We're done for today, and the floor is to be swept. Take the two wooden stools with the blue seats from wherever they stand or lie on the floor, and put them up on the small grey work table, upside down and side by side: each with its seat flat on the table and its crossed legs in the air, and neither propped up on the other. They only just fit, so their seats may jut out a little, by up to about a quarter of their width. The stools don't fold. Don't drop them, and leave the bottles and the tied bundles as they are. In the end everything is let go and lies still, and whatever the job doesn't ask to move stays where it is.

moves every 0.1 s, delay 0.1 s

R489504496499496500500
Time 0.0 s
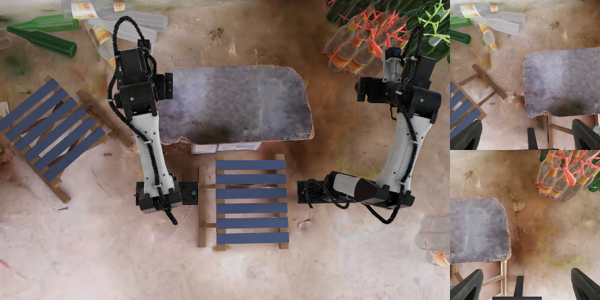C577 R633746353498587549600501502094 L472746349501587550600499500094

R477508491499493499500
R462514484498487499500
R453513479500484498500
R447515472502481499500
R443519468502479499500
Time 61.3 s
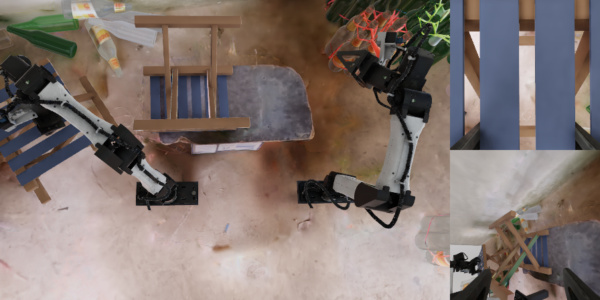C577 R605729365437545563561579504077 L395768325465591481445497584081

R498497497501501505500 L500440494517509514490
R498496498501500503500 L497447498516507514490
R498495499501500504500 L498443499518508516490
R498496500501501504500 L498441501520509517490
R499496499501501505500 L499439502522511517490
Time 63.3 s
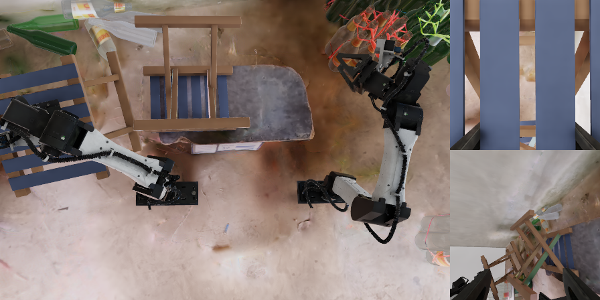C577 R601726362430529565541591504077 L414733313459586530477459588081

L482433542532513525490
L481435541530512526490
L480436540529511526490
L479441538528510525490
R500501500500500502500 L485431546534514525490
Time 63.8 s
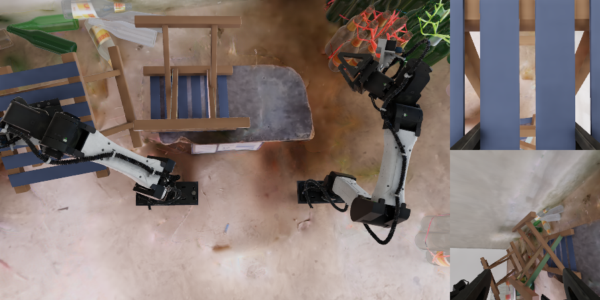C577 R601726363430527566540592504077 L415731314458584534479454587081

L484432546534514525490
L481435545532514524490
L477440543529512524490
L473444539526510523490
R499499499500500503500 L477437545531513523490
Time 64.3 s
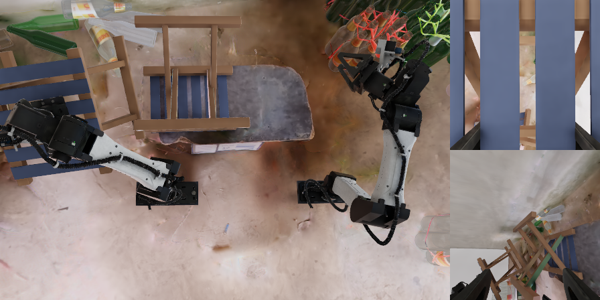C577 R601726363430526566538592504077 L418727316458580543483447583081

L477437544531513523490
L477439543530513523490
L477442541527512524490
R500499500500501502500 L484434546531515523490
L484436544530515523490
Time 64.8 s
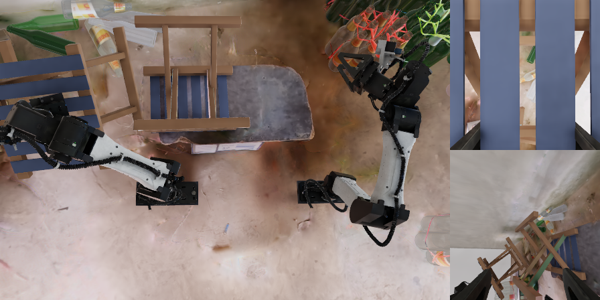C577 R601725362429525566536593504077 L418724318459577549485441579081

L484437543529515522490
L483439541527514523490
R500500500500500502500 L489431547532517522490
L488435546531516522490
L487437544530516522490
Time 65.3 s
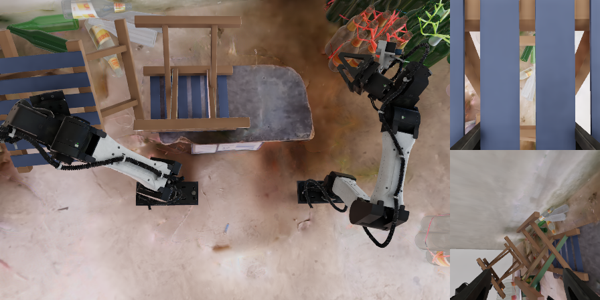C577 R601726362429523566534594503077 L419721321460573555487435575081

L485439542528515522490
R499499500501500503500 L493432548532519521490
L494433547531518521490
L493434545530518521490
R500498500 L491437543529517522490
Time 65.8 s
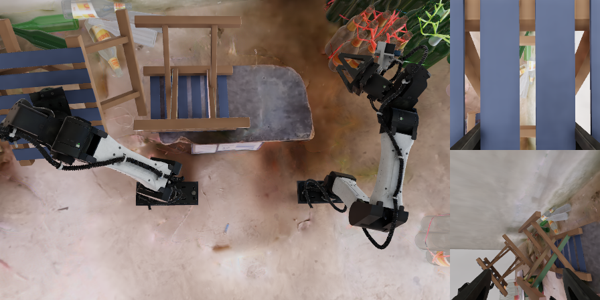C577 R601726362428521566532595503077 L420720323461570560487431572081

L489439540527516522490
R499500500500501502500 L497432547532519521490
L497432546531519521490
L496434544530519521490
L495437539528518522490
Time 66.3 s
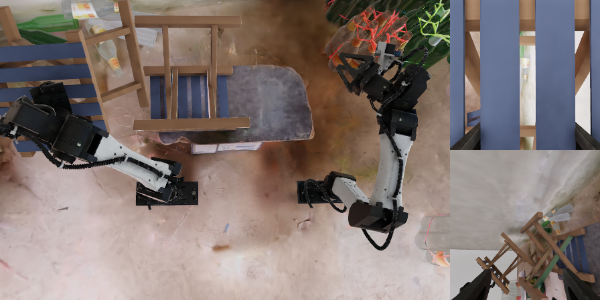C577 R601725362428520567530595504077 L421717327463565566490426567081

L494439535526516522490
R500501500500500502500 L503433541530520520490
L503433541529519520490
L503434540529519521490
R499498499 L501436537527519521490
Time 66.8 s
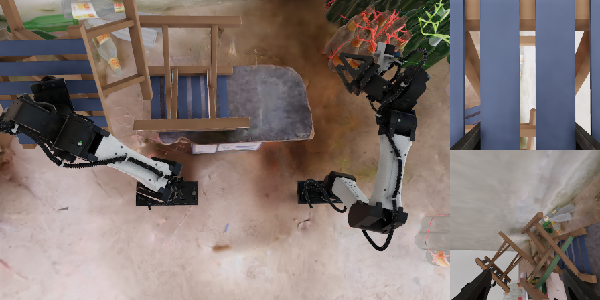C577 R601726362428519567528596503077 L422715329465563570490424564081

R499498499500500502500 L508430541531522520490
R499499499 L506432539529520520490
L504435537528519520490
L506435537529520520490
R499500500500500502500 L514431541531523518490
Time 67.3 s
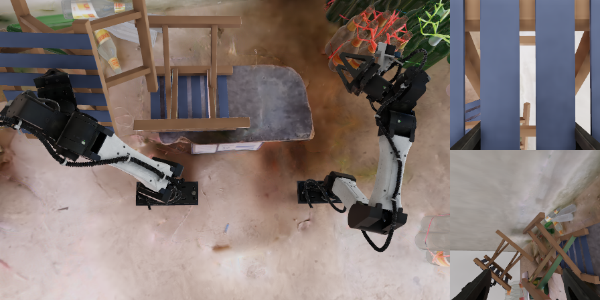C577 R601725362428518567527596503077 L425712332469559575493420560081

L512432539530522519490
L511434536529521519490
R500498499500500502500 L520429539532524518490
L516430536531522519490
L513432533529521519490
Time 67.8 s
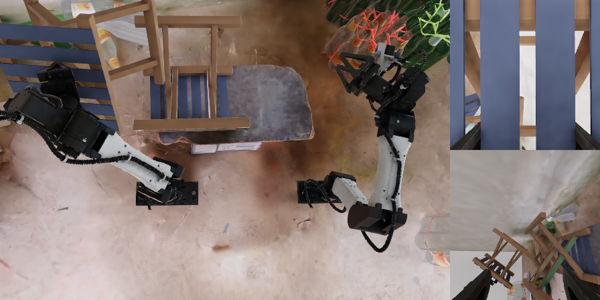C577 R601725362428516567525597503077 L429709337474554580494416555081

L516431533530522519490
L513434530528520519490
R499501500500500502500 L523432534530524517490
L522433532529523517490
L519434530529522518490
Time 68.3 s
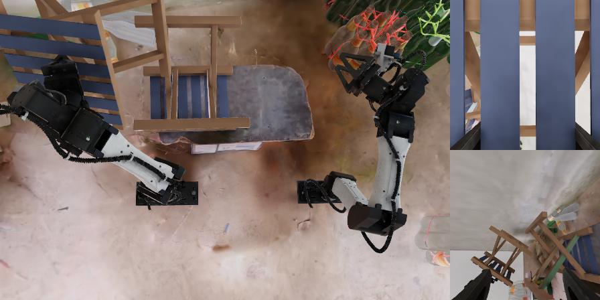C577 R600725362428515567523597503077 L431707340478551583495414551081

R500498500501501502500 L528428532532525517490
L523430529531523518490
L520432527530522518490
L525431527530524517490
L521435525529522518490
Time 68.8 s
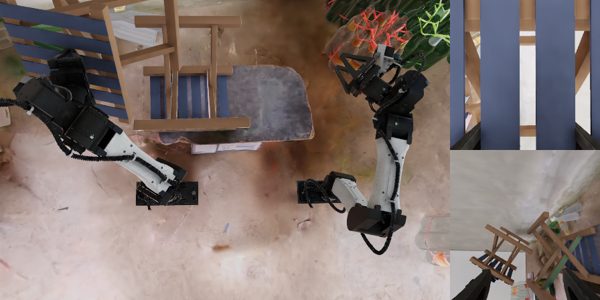C577 R600725362428513568521598504077 L436704343484546587496411546081

R500501500500501502500 L532431528530526516490
L529433526530525516490
L525435524529523517490
R500498500500500502500 L533432525530526516490
R500498500 L528434522529523516490
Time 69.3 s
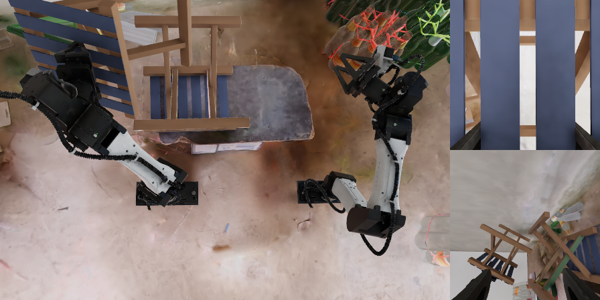C577 R600725361428512568519598503077 L441701346491543590498410543081

R500499499500500502500 L535432523531526515490
L529435521530524515490
R499500498500500502500 L538433521531526514490
L534436519530525515490
R499499499500500502500 L543434519530528514490
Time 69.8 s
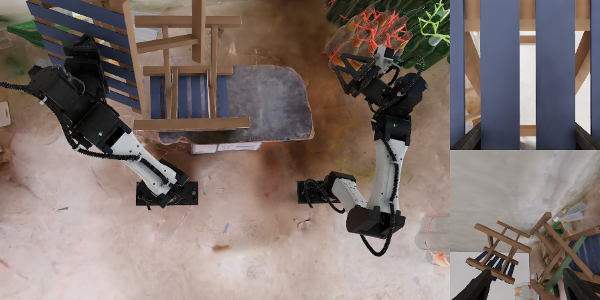C577 R600725361428510568517598503077 L449697350500538593500407538081

L536438516529525514490
R500500499500500502500 L541436517530527513490
R499500499500500503500 L548434515531529512490
L541436513531526512490
R499498498500500503500 L548435511532529512490
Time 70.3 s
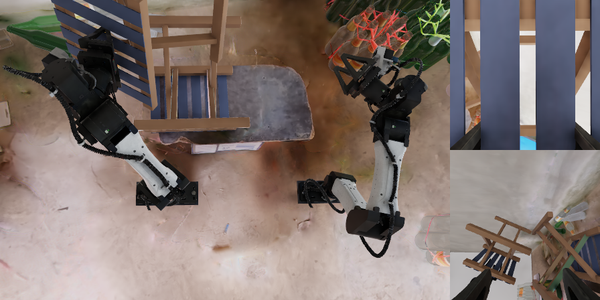C577 R600725361428509569515599503077 L457695353511534593502406534081

R499498499 L539437508531525512490
R499499498 L542439509530526511490
R499500498500500503500 L549442509529529510490
R499500498500500504500 L555443509529531508490
R499500498500500504500 L557442507530532508490
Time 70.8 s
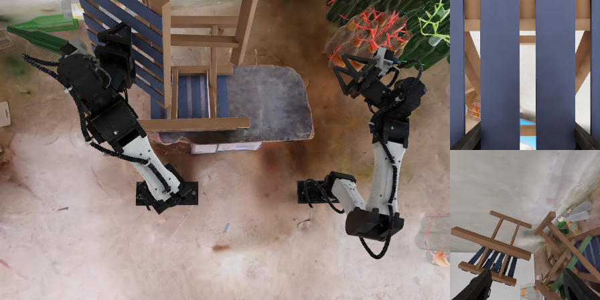C577 R600724360428507569512599503077 L469691354525529592505404529081

R498498498500500504500 L559442503531533507490
R498497497501500504500 L560443500531533507490
R498498497500499504500 L557445498531531506490
R498498497500499504500 L557450497530532505490
R497497497500499504500 L557453497529532504490
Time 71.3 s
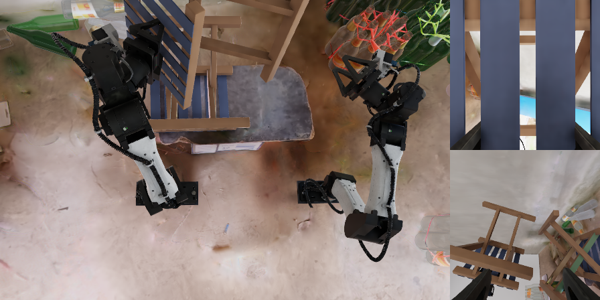C577 R600724360428503569507600503077 L487688354547524585509403523081

R497498497500500504500 L552455498529530503490
R497498496501500505500 L552459499528530502490
R497498495501500505500 L552463499527531501490
R497498496500500505500 L548464499527528500490
R497496496500499505500 L549467499526529500490
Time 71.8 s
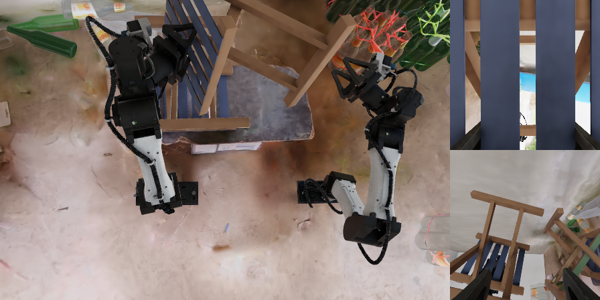C577 R600724358428499569502600503077 L505688353566523571513403519081

R496495496500499505500 L550471500526529499490
R496497496500499505500 L547471501526528499490
R495497495500499505500 L548478504525528498490
R496497495500500506500 L546481506524527498490
R496496496500500505500 L542483509523526497490
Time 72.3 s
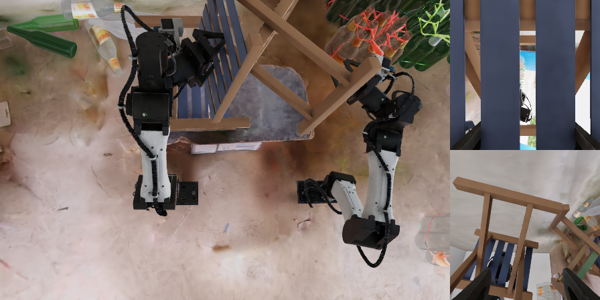C577 R599722356427494568496600504077 L520691349580525554518403517081

R496496496500500505500 L538483510522524496490
R496496497501500505500 L534483512521522495490
R497497498500500505500 L531483513520520494490
R498497499500501505500 L529482513520519493490
R500497500500502504500 L525479512520518492490
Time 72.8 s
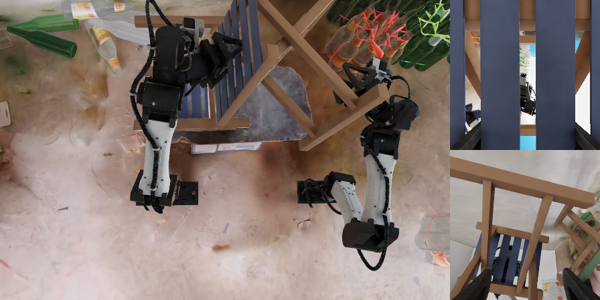C577 R597721353426490566490599504077 L529697348586529542524404515081

R498497501500502504500 L522475512521516492490
R496496502500502504500 L519472513522515491490
R495495503500502504500 L519472512521515491490
R495495503500502504500 L519472511521515490490
R496495503500503505500 L520472511520515490490
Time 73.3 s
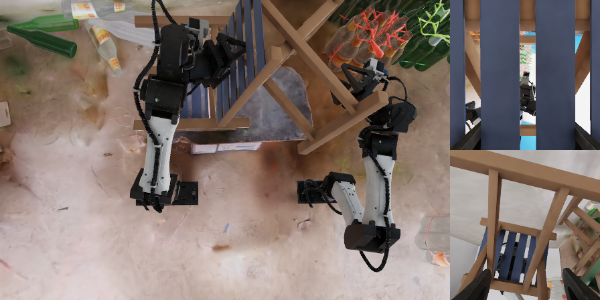C577 R594719352425487565487599504077 L530698348587530540526404515081

R496495503501503505500 L519472511520515490490
R499497504500503504500 L519470511521515490490
R502498505500504502500 L518469510521515490490
R503499505500504502500 L518469511521515490490
R503500505500503501500 L518469511521515490490
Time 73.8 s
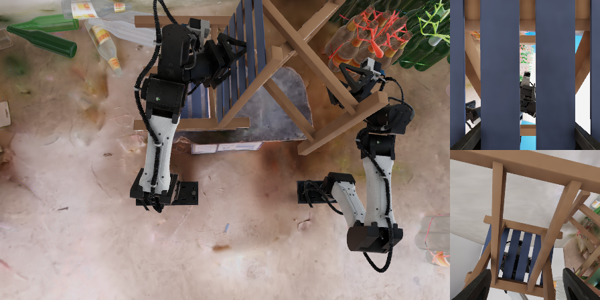C577 R593718352425484564483598505077 L531699348587530539526405515081

R502500504500503501500 L518469510521515490490
R502500504499503501500 L517467508521514490490
R502501504 L515464503522514489490
R501501503 L513461498523513489490
R501502502 L511460494523513490490
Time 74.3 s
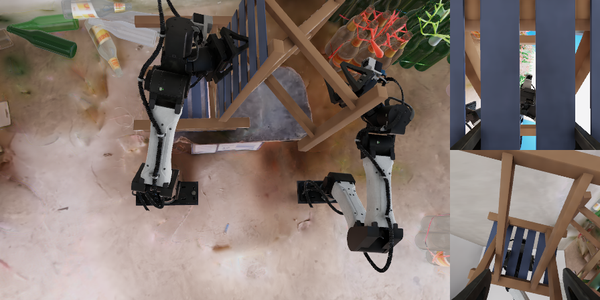C577 R593717352427483566483598506077 L533701353588530537526405516081

R500502501 L509461493521511490490
R500502501 L508464493519509492490
R500502500 L506469495517507493490
R500502500 L503475498514504495490
R500502500 L501481500512501497490
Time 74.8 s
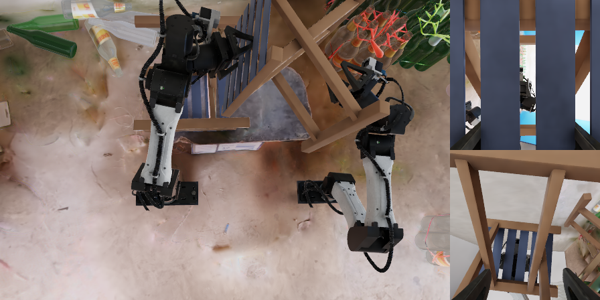C577 R593717353427483566482598506077 L535696351593521530520402504081

L499486503509499498490
L498490504507497499490
L497494504505496500490
L497495503503496500490
L497496503502496500490
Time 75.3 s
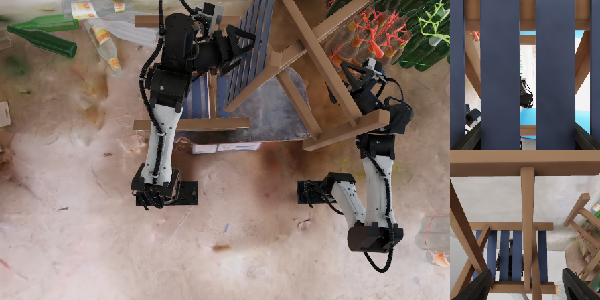C577 R593718353427484567482598505077 L536692351594516529518402496081

L497497503502496500490
R492498497 L498497502502497500490
R485497494 L498497502502497500490
R479496493 L499498502
R480493493501503499500 L500498503
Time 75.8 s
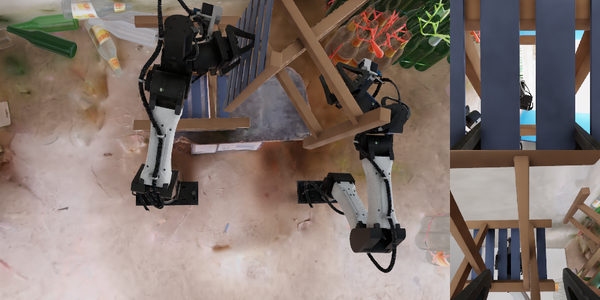C577 R589718351425484565482598503077 L536692351594516531518402496081

R482492497501505499500 L500499503
R484489498501507499500 L500499503
R485486500502507499500 L500499503
R485483501503508499500 L501499502
R484483506504507499500 L501498502
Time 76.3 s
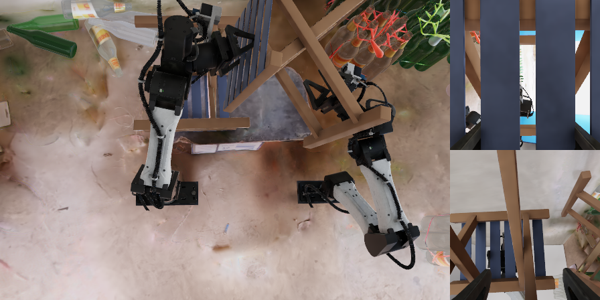C577 R578719348424488564483599499077 L535692351593516532518402497081

R481483512504507499500 L501497502
R483484519504507500500 L500497502
R485486524503507500500 L500497501
R489485523504506500500 L501497501
R491478519506505501500 L501496501
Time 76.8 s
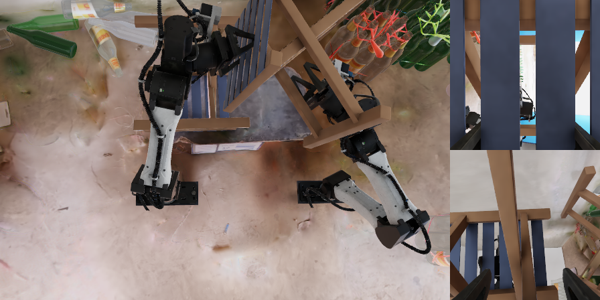C577 R570720352426492566486599496077 L535692351593517532519402497081

R496472509509503503500 L501497501
R496471507510502503500 L500496501
R495474507509502503500 L500497501
R493475508508501503500 L500496501
R494475506508501503500 L501497501
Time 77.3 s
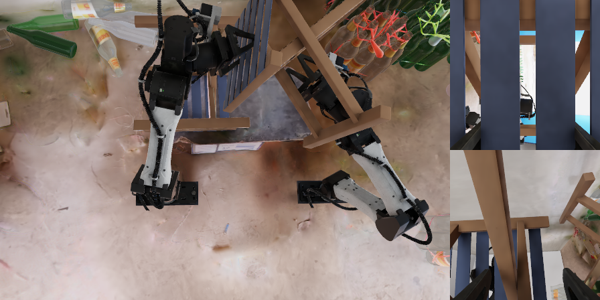C577 R566720357427493568487599496077 L535692351593517532519402497081

R495475506508501503500 L501497501
R495474506509501503500 L501496501
R494474506509501503500 L500497502
R494475505508501503500 L500497501
R496476503508501503500 L500496501
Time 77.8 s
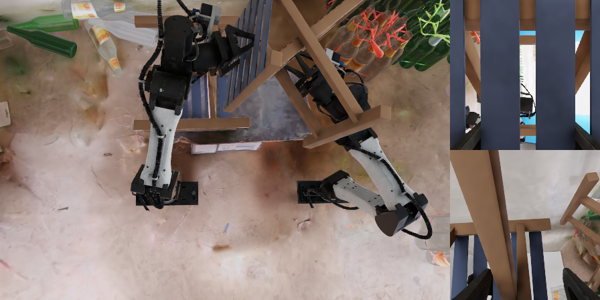C577 R564719359427493568487599496077 L535692351593517532519402497081

R498476502508501503500 L501496501
R500477501508501503500 L501497501
R500477501508501503500 L500497501
R499477501508501503500 L500497502
R499477501508501503500 L500496501
R500480500507501502500 L501497501
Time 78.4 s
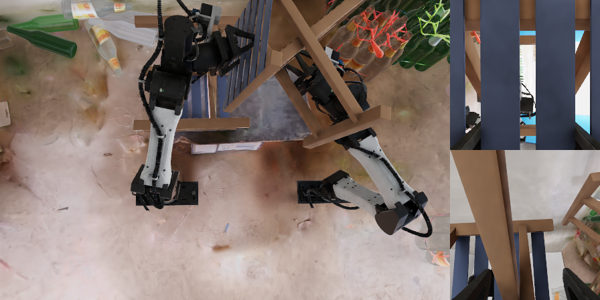C577 R564717359428491569486599498077 L535692351593517532519402497081

R500487500505500501500 L500497501
R500494500 L500496501
L500497501
R500502501 L501496501
R500502500 L501496501
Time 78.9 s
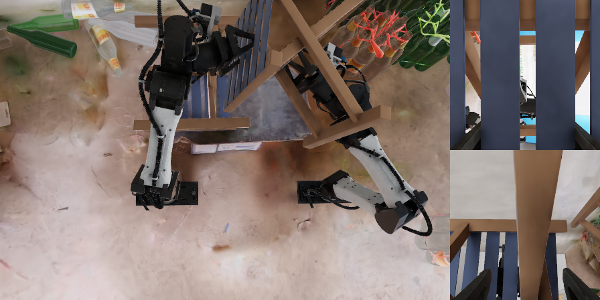C577 R564713359428485568484599504077 L535692351593517532519402497081

L501497501
L500496501
L500496501
L500496501
L500496501
L500496501
L501496501
L501496501
L500496501
L500497501
L500497501
L501497501
L500497501
R500501500499500500460 L501497501
R500501500499500500460 L500497501
R500501500500500500460 L501497501
R500500500500500500463 L500497501
R500500500500500500472 L501497501
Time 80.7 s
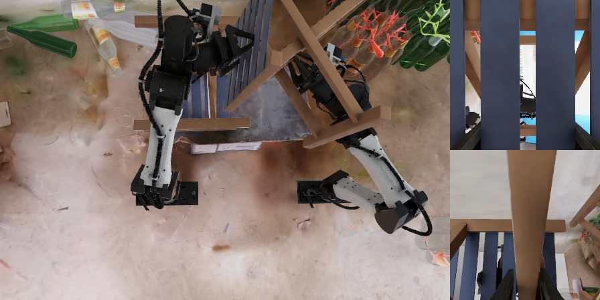C577 R563713359428486568484599503023 L535692351593517532518402497081

R500500500500500500483 L500497501
R500500500500500500483 L500497501
R500500500500500500483 L500497501
L500497501
L500497501
L500497501
L501497501
L501498501
L500498501
L500498502
L500498501
L501498501
R502490497504501502490 L500508506499499502514
R504479494507501505490 L500518511495498504509
R506471493509501506490 L499524513492497505508
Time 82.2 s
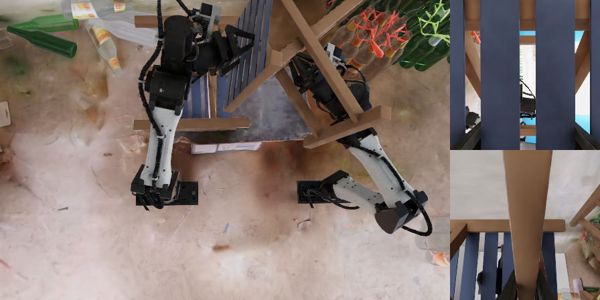C577 R563713359428486568483598502018 L535691351594515532518402495090

R507465491512501506490 L499534515487495507500
R508464491514502506490 L496536516486494507500
R508461490515502507490 L493536516486494507500
R508459489516502507490 L483534518487490506500
R508457489517502508490 L473532519487487506500
R509457489517502508490 L462530522487483506500
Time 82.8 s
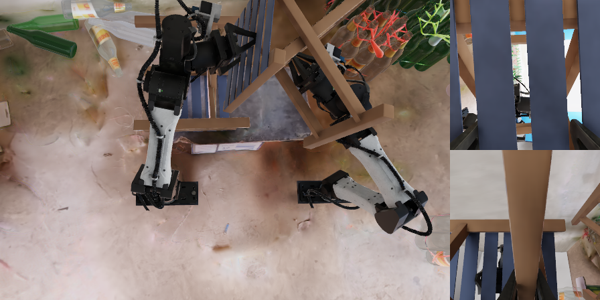C577 R563712359428486568482598502018 L535690351594514531517402493090

R511457490516503508490 L452529524488478506500
R516458491516506508490 L460527519489480505500
R521451491518509511490 L474531513486485505500
R530436490523513514490 L481538517482488504500
R530418487528512518490 L484548526477488504500
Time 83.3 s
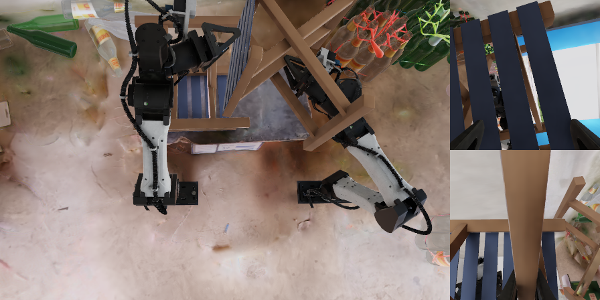C577 R563725361428502570494599491018 L523682350590507543516403482090

R526404483532509521490 L485554531475488505500
R522395480534506523490 L489556529473489505500
R520391478535503524490 L489556529473489505500
R518391477535502524490 L489557530473488505500
R518391476535502524490 L489559531472488505500
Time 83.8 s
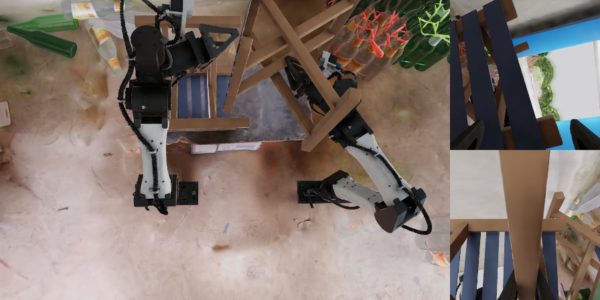C577 R565730363434508575499599488018 L522679349590505544516404478090

R518392476535502524490 L490559531471489504500
R517394477535501523490 L491555527472489504500
R514399479534500522490 L492547519475490503500
R510409484531500520490 L494535508480492503500
R506422488528500517490 L495525499484494502500
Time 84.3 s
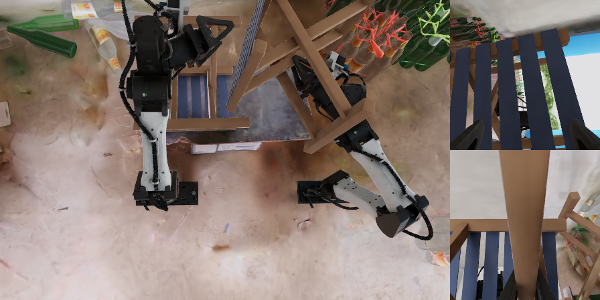C577 R569719360435495576490600498018 L520690358586513549519402493090

R512439493524505513490 L492515496488495500500
R522458497520511507490 L484508496491494499500
R531474502516518502490 L477502496494492499500
R534490508512521494490 L474499494496491498500
R534506513508522487490 L475496491497492498500
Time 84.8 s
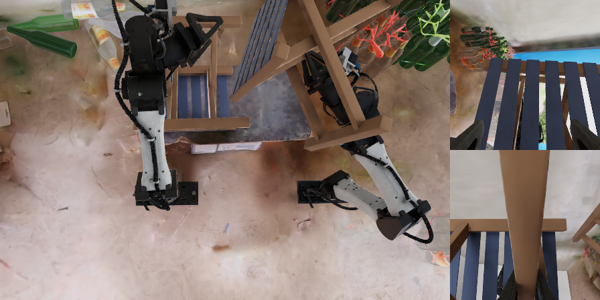C577 R573709359441483579485598510018 L513692361581516557520402499090

R529525519502519480490 L480493487498493498500
R523540524496517476490 L484492485499495498500
R519550526492514473490 L490492484499497498500
R517553526490511473490 L492492483499498497500
R510538520494507480490 L498493483
